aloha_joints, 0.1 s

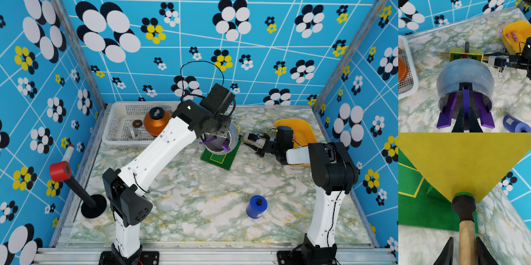R joints 4 122 62 27 -42 -56, 491 -160 42, 57 71 -41, 80 -37 48, 28. L joints -43 107 122 -65 -11 -19, 370 8 299, 59 -28 -76, -36 -93 6, 8. Camera -126 86 876, 62 -2 -78, -1 -100 2
[-0.746, 1.863, 2.125, -1.134, -0.194, -0.324, 0.08, 0.068, 2.134, 1.078, 0.468, -0.728, -0.979, 0.31]

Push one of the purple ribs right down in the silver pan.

[-0.746, 1.869, 2.102, -1.108, -0.193, -0.318, 0.00, 0.068, 2.134, 1.078, 0.468, -0.728, -0.979, 0.30]
